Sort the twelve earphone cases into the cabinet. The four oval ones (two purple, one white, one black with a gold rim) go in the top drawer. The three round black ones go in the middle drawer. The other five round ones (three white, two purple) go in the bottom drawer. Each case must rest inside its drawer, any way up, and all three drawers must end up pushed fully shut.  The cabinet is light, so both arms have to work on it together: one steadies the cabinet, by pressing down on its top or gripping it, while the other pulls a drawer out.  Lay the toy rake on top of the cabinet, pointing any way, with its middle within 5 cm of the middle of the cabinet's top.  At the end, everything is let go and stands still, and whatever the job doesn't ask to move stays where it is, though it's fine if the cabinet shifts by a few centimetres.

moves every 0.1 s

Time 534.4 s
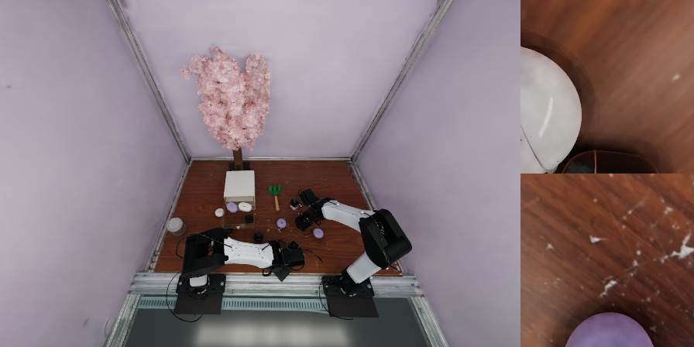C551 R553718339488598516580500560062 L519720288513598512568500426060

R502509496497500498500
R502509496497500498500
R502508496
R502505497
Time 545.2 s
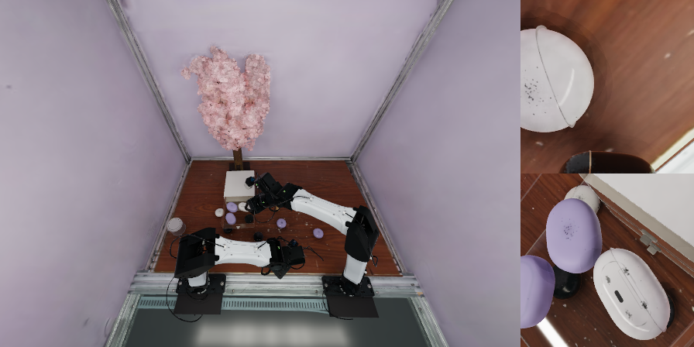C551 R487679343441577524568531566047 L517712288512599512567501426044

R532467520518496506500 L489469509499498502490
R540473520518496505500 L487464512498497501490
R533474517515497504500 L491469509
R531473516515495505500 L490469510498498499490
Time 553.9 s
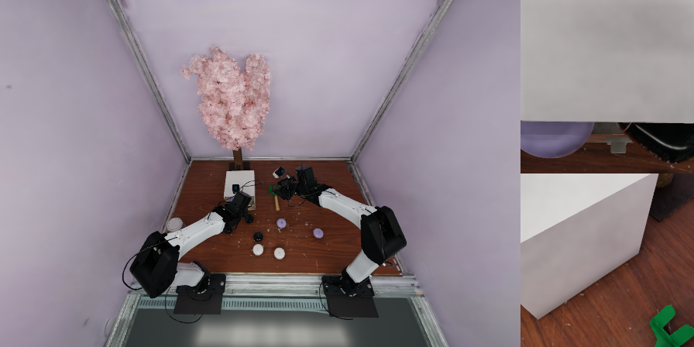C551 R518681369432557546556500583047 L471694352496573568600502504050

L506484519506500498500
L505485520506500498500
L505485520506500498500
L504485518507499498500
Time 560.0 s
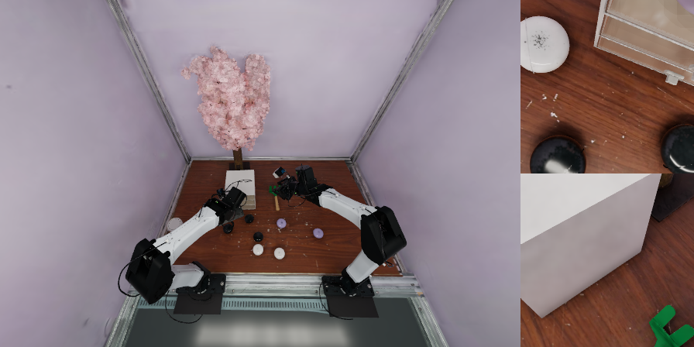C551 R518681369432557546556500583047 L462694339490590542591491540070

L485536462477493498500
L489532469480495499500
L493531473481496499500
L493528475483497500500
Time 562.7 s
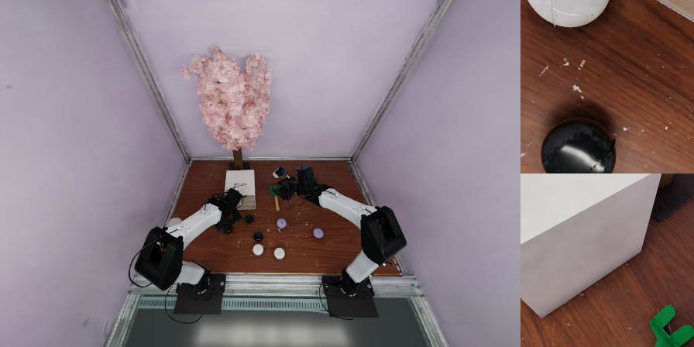C551 R518680369432557546556500583047 L459706335492597524587495549070

hold
L499501498
L497502493497500502500
L495503489495500502500
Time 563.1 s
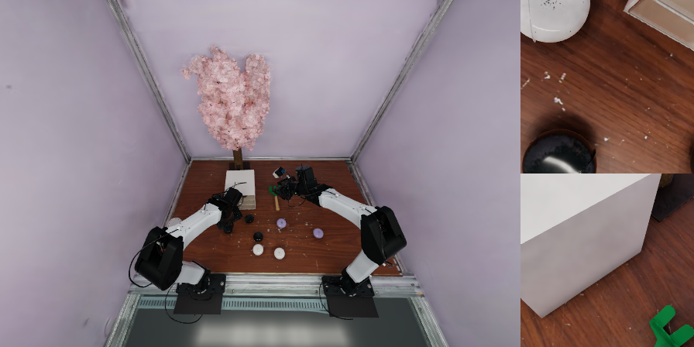C551 R518680369432557546556500583047 L461706338494596528587491549070

L494504488494500502500
L493507482492500503500
L490511472487500504500
L489514466484501504500
L489513467485501504500
L491513470486501504500
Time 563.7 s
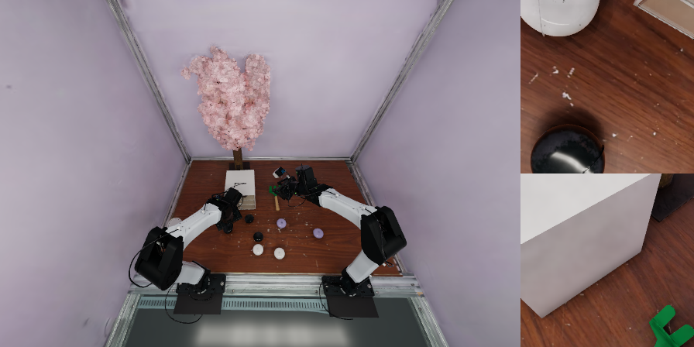C551 R518680369432557546556500583047 L460706337493596526587493549070

L492512472487500503500
L492512473488500503500
L492512474488500503500
L492511474488501503500
L492511474488501503500
L493511474488501503500
L493511474488500503500
L493511475488500503500
L493511475488500503500
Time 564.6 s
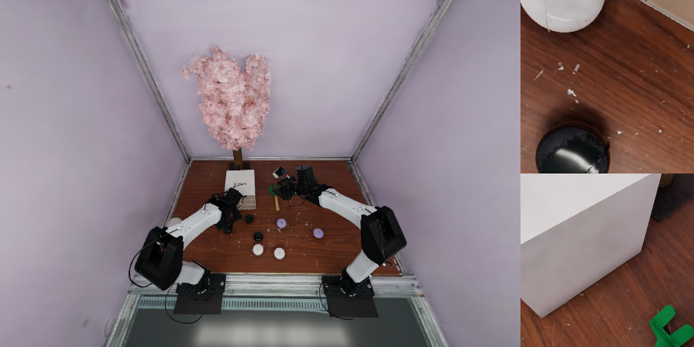C551 R518680369432557546556500583047 L459706336493597525587494549070

L493511475489501502500
L493511476489501502500
L493510476489501502500
L493510476489500502500
L493510476489500502500
L493510476489501502500
L493510476489501503500
L493510476489501503500
L493510476489501503500
L493510476489501503500
L500500500500500500500
L500500500
hold
L499500498
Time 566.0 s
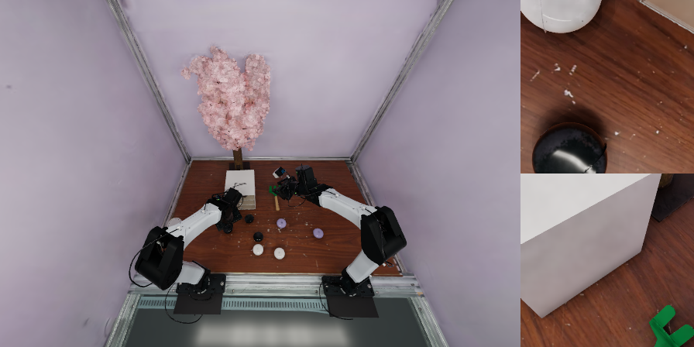C551 R518680369432557546556500583047 L460706337494597525587493549070

L498501496
L498501496
L498501495
L494508486494500501500
L491515477490500501500
L491515477490500501500
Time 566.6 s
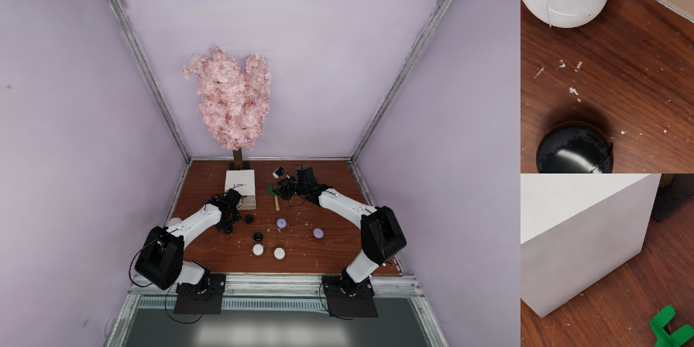C551 R518680369432557546556500583047 L459708335493597523586494550070

L492519480490501502500
L494520486492501502500
L494523488492501503500
L495519490494501503500
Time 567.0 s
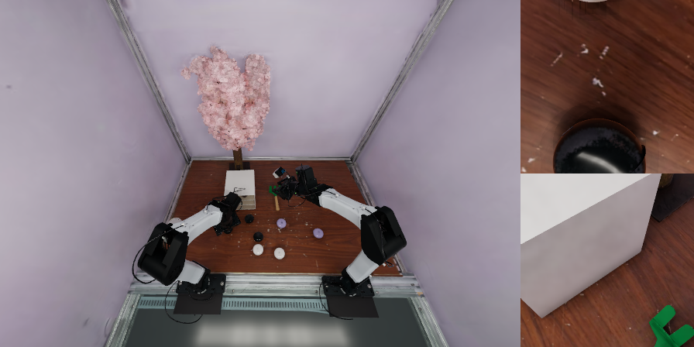C551 R518680369432557546556500583047 L457714332491598517587499550070

L496515493496501502500
L496512495
L496513495
L496513495
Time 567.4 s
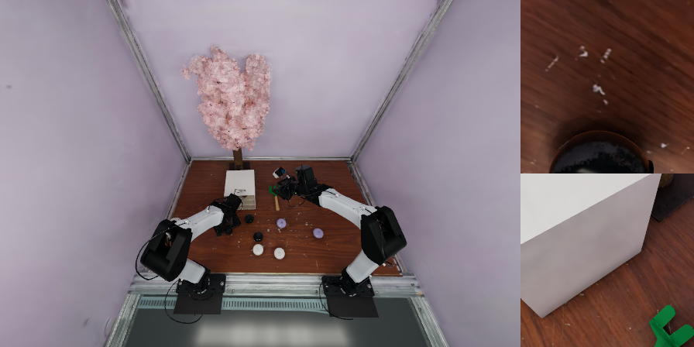C551 R518680369432557546556500583047 L457717332491598516587500549070

L496513495
L495512495
L495510495
L496508494
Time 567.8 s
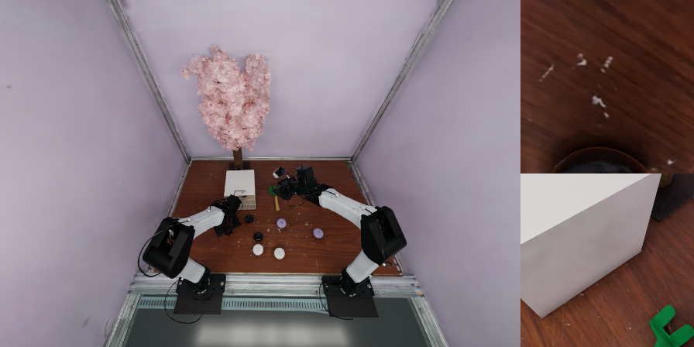C551 R518680369432557546556500583047 L457720332491598517587500550070

L496505494497500501500
L496504493497500501500
L496504492496500501500
L496504492496500501500
L496504492496500501500
L496504492496501501500
L497504492496501501500
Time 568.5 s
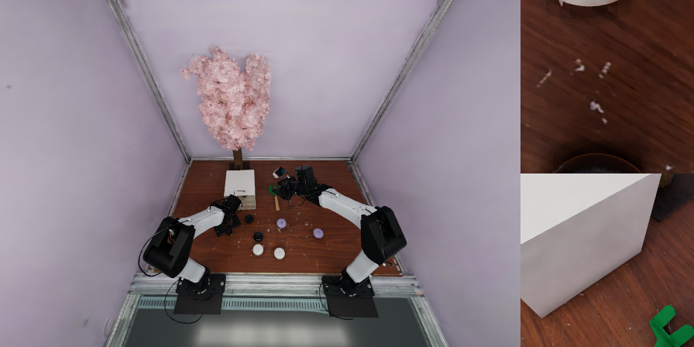C551 R518680369432557546556500583047 L457720333491598517587499550070

L497504492496501501500
L497504491496500501500
L497504492497500501500
L497504492496500501500
L497504491496500501500
L497504491496500501493
L497503491496500501493
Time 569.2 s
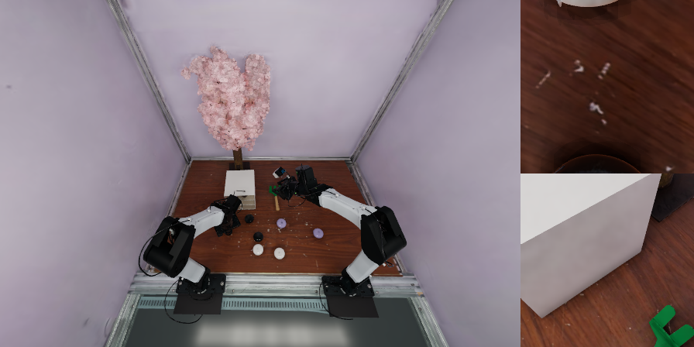C551 R518680369432557546556500583047 L457720333491598517587499549066

L497503491496500501486
L497503491496500501486
L497503491496500501486
L497503491496500501486
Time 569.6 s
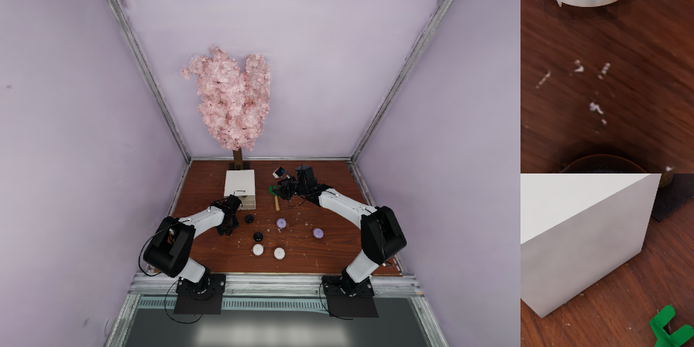C551 R518680369432557546556500583047 L457720333491598517587499549049

L497503492497500501486
L497503493497500501486
L492486493497500501493
L486470493497500501493
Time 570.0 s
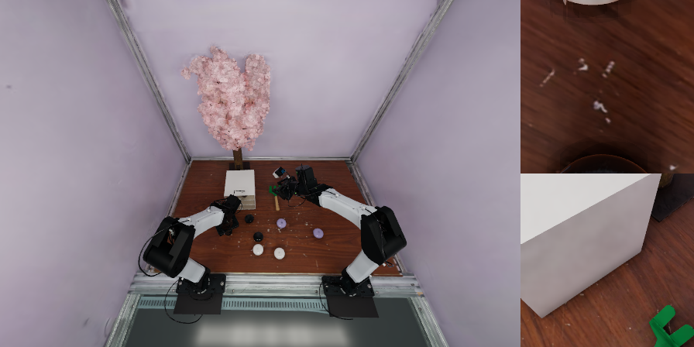C551 R518680369432557546556500583047 L456719332490598515587501550048

L473469495497500501493
L469474501
L468486499
L479493497499504500490
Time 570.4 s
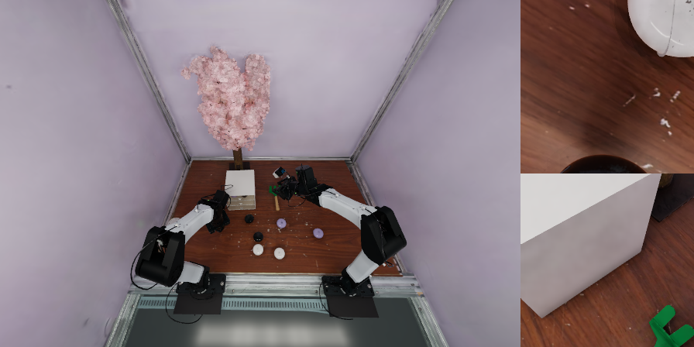C551 R518680369432557546556500583047 L446713332489598514585502553048

L488501498500505500490
L493507498501505500490
L494511499501503500490
L496510503503502499490
